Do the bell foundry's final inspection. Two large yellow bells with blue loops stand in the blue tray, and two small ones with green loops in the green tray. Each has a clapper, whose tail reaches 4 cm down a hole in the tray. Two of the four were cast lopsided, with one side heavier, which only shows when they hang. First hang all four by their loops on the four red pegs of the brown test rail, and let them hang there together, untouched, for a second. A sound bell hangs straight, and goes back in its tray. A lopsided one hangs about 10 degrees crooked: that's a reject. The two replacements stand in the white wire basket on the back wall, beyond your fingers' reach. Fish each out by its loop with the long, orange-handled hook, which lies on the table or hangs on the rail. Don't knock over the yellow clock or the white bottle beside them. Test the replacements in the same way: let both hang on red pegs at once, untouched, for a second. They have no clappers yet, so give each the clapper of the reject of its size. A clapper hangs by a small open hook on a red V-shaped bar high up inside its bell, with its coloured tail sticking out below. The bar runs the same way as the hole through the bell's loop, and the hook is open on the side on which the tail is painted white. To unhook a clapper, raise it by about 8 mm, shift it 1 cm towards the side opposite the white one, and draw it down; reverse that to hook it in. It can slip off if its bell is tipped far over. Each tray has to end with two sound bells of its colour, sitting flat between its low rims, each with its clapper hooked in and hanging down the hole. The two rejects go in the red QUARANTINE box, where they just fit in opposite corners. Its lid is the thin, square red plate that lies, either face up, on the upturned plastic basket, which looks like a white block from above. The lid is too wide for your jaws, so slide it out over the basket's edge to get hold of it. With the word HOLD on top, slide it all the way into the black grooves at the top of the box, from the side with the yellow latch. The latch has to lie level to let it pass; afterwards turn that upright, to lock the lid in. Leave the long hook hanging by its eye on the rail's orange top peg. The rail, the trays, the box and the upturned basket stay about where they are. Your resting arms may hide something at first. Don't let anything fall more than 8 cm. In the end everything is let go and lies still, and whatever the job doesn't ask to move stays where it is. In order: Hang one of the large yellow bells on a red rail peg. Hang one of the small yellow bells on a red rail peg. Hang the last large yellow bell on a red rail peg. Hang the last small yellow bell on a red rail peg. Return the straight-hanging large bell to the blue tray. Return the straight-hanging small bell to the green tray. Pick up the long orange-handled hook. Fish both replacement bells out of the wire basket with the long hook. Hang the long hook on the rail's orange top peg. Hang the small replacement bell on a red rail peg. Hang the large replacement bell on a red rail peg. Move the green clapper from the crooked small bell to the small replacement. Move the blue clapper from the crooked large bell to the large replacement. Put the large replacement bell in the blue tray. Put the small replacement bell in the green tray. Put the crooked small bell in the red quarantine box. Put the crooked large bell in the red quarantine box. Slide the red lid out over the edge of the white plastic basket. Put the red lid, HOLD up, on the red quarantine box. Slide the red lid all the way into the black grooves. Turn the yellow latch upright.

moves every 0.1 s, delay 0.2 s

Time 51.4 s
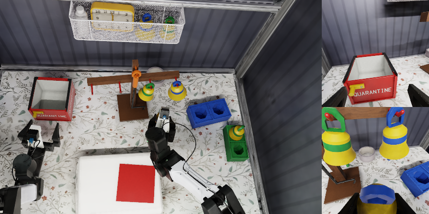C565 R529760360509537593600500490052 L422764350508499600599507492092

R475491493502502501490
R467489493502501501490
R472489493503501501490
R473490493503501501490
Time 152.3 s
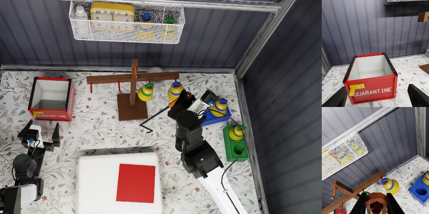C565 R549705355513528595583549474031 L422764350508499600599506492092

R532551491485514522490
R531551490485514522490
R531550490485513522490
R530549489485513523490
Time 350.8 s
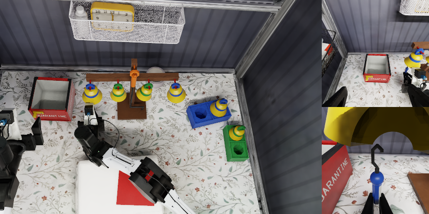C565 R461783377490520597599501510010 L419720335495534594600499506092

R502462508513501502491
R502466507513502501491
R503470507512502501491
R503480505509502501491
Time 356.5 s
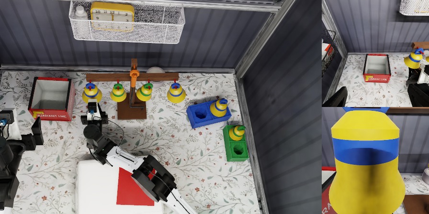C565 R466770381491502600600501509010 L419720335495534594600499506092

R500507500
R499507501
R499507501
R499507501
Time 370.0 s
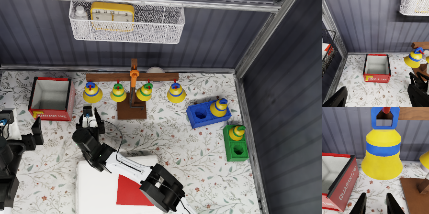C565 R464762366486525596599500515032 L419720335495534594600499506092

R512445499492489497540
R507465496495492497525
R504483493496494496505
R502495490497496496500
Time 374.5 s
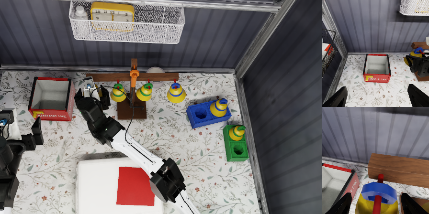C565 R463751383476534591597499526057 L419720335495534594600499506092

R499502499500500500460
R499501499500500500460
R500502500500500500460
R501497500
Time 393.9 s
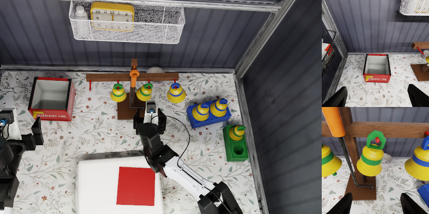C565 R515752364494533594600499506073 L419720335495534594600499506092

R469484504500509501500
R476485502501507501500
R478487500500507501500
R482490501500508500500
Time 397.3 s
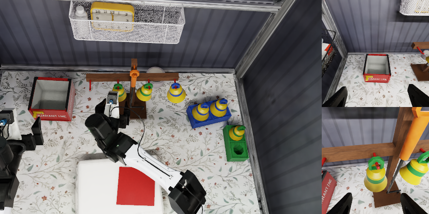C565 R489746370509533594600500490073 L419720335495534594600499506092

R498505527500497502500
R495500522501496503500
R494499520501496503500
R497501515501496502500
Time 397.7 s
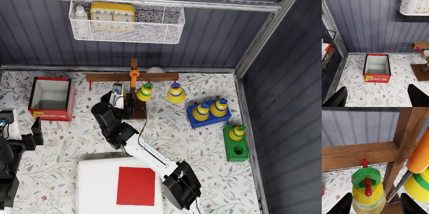C565 R491750379511534593599500488073 L419720335495534594600499506092

R497501511500497501500
R497499507500497501500
R496497505501497501500
R498498503500497501500
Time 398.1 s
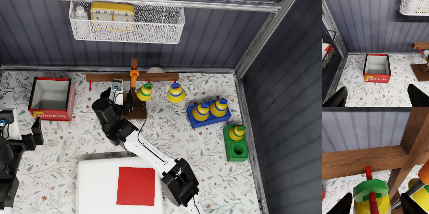C565 R491751382510534593599500489073 L419720335495534594600499506092

R498499503500497501500
R498499503500497501500
R498498502
R499498502
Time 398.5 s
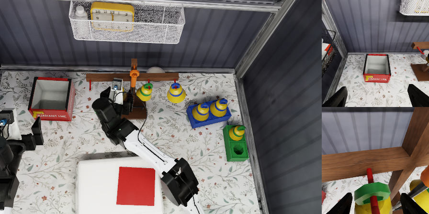C565 R490751383509535593600501491073 L419720335495534594600499506092

R500499501501499501460
R500499500501500500460
R501500499500500500460
R501500499500501500460
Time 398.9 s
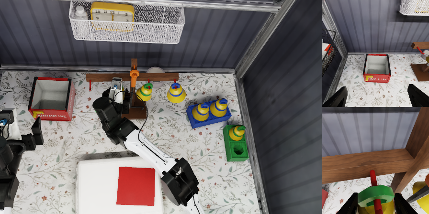C565 R489751383507534594600501492046 L419720335495534594600499506092

R501500499500501500460
R501500499500500500460
R502496499
R501491499
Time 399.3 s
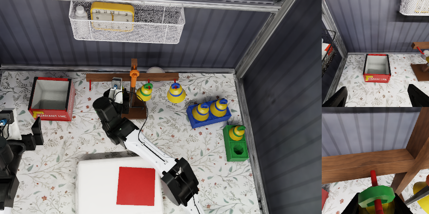C565 R489751383507534594600501492046 L419720335495534594600499506092

R500487497
R498483496
R499483496
R500483498
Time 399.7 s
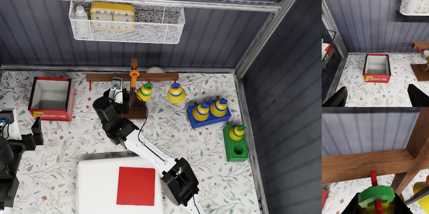C565 R490751383507535594600501493046 L419720335495534594600499506092

R500485498
R500485498
R499484499
R499484499
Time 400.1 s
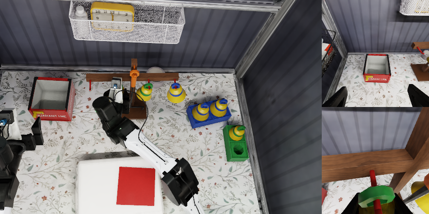C565 R490751383507536593600499493046 L419720335495534594600499506092

R499484499502500502490
R499488499
R500492498
R500494498
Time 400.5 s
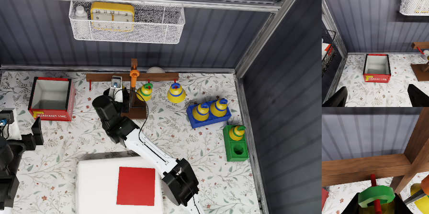C565 R490748383507535593600500493046 L419720335495534594600499506092

R500493498
R500493499
R501494499
R501494500
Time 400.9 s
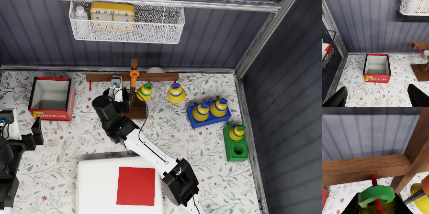C565 R489748383507535593600500493046 L419720335495534594600499506092

R501496500
hold
hold
R500498497
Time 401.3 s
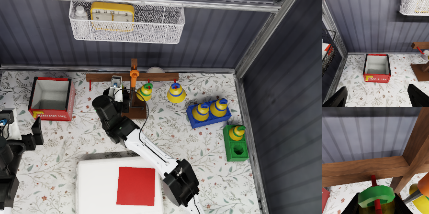C565 R489747383507535593600500493046 L419720335495534594600499506092

R501496494
R501496491
R501496489
R501496488
R501496489
R501496489
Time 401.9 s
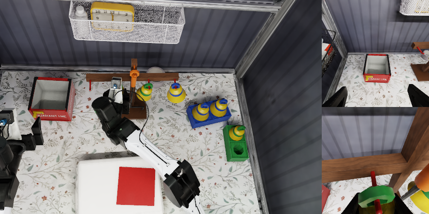C565 R490747380506536593600500493046 L419720335495534594600499506092

R501495489503501501490
R501496490503501501490
R502498491502502501490
R501498491502502501490
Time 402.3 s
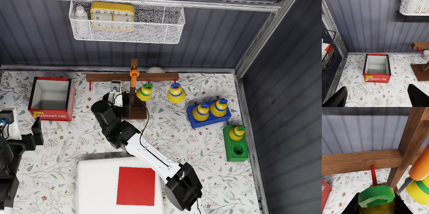C565 R490746377506536593600499494046 L419720335495534594600499506092

R502500491
R503501479
R504502469
R517505468
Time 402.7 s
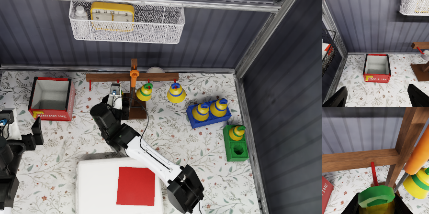C565 R490744373506535594600501493046 L419720335495534594600499506092

R529508474
R536510484
R541512492
R542513497
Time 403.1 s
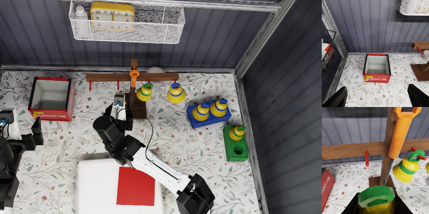C565 R496742362505534594600501494046 L419720335495534594600499506092

R544516497
R542516497
R539515496
R538515496499497499490
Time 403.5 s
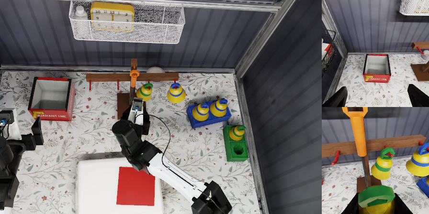C565 R512743360510533594599502489046 L419720335495534594600499506092

R537516496499497499490
R537518495499497498490
R537518495499497498490
R537519494499496498490
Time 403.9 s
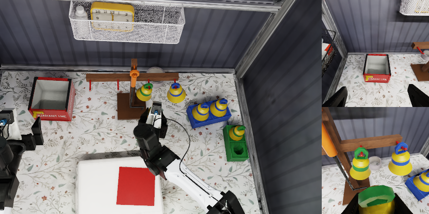C565 R527744358511532594599503488046 L419720335495534594600499506092

R536519494499496498490
R536519494499496498490
R534520493499496498490
R534521493499496498490
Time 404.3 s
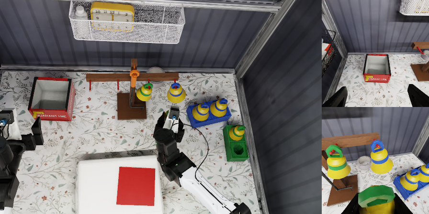C565 R542745356513531594599503486046 L419720335495534594600499506092

R534521492499496498490
R534521493499496499490
R534521493500496499490
R533521493500496499490
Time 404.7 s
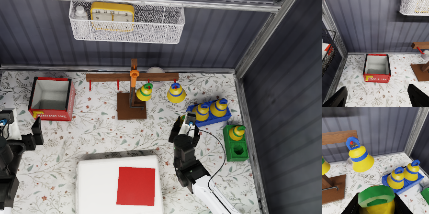C565 R557748353515530594599503483046 L419720335495534594600499506092

R532521492500495498490
R532520492500495499490
R531519492500494499490
R531519493500494499490
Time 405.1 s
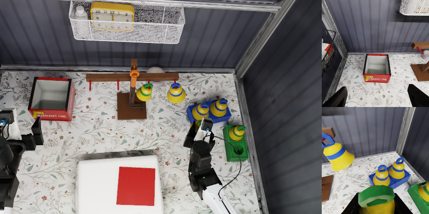C565 R572751349518528594598503480046 L419720335495534594600499506092

R530519493500494499490
R530520493500493499490
R529520492500493499490
R529519492501493499490
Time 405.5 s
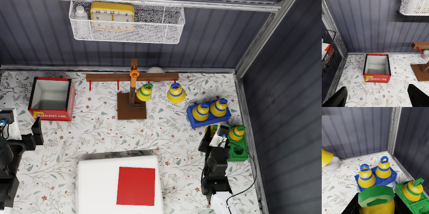C565 R587754346521527594597503477046 L419720335495534594600499506092

R528518493501492499490
R528517493501492499490
R528518494501492499490
R524521495500492499490
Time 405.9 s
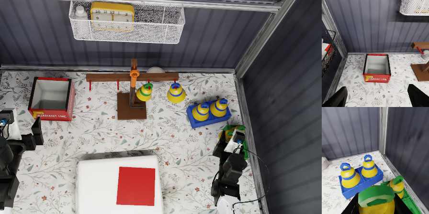C565 R602756343524525594596504474046 L419720335495534594600499506092

R512520498500491500490
R508519499498489500490
R506518500497488500490
R509519500496489500490
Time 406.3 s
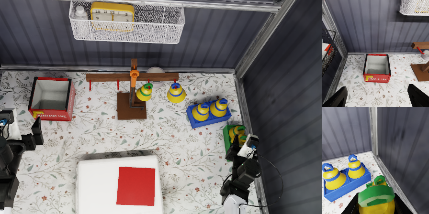C565 R612758341524524594597504475046 L419720335495534594600499506092

R508516501496490500490
R505511504498490499490
R503509504498491499490
R499511504498492500490
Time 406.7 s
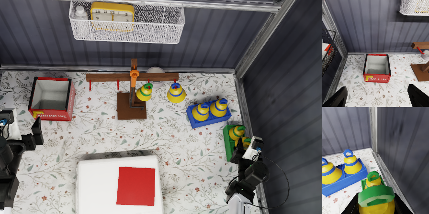C565 R617761340520527594597503478046 L419720335495534594600499506092

R499512504497491500490
R500514504495491500490
R502515504494490501490
R501518503492490501490
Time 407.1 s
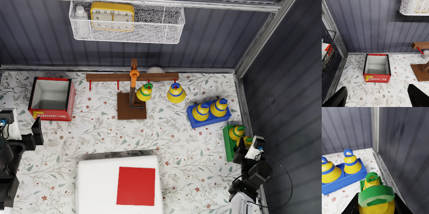C565 R619762340518527595598501481046 L419720335495534594600499506092

R497519502493491502490
R494519501494492503490
R493519501496493503490
R494517501497495503490
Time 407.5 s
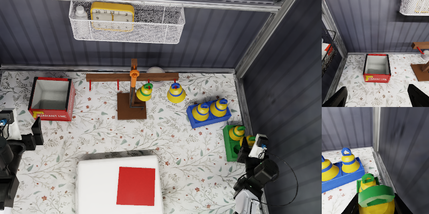C565 R621762341514530594599499485046 L419720335495534594600499506092

R495516501497495503490
R495515501497495503490
R496512501498496503490
R497507500499497502490
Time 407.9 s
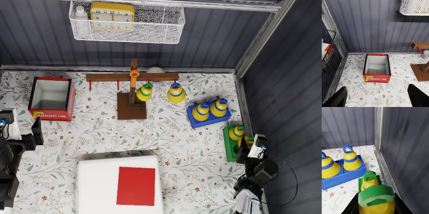C565 R620764341512532594599500488046 L419720335495534594600499506092

R497503500
hold
hold
hold
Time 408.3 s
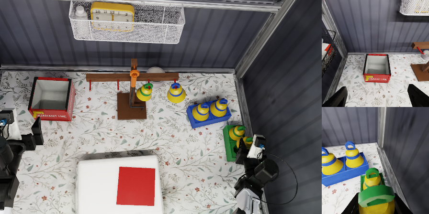C565 R619766341508533594600501491046 L419720335495534594600499506092

hold
R501508499
R502515498499499501490
R501524498
R500527498
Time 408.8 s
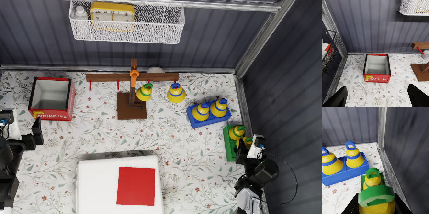C565 R619767342508534594600502491046 L419720335495534594600499506092

R498519499
R499513500502499498490
R500508501503499497490
R499510500503499497490
